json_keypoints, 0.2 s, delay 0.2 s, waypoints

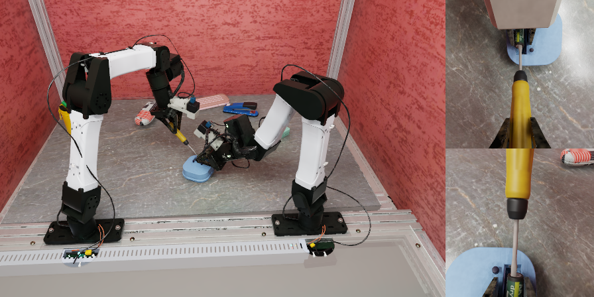R 249 -9 50, 38 77 -51, 90 -44 -1, 23. L 293 70 136, -14 -24 -96, -89 46 2, 19. Camera -600 -36 732, 79 -4 -61, -5 -100 0
{"right": {"points": [203.8, -102.0, 110.4, 230.2, 0.5, 49.9, 268.7, -18.5, 49.6]}, "left": {"points": [310.3, 98.8, 251.7, 276.3, 79.1, 136.6, 310.6, 61.4, 136.0]}}

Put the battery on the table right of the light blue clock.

{"right": {"points": [193.3, -113.3, 91.4, 227.4, -18.8, 24.8, 247.3, -28.9, 24.3]}, "left": {"points": [308.1, 93.1, 254.2, 277.5, 62.4, 141.8, 295.1, 53.0, 141.4]}}
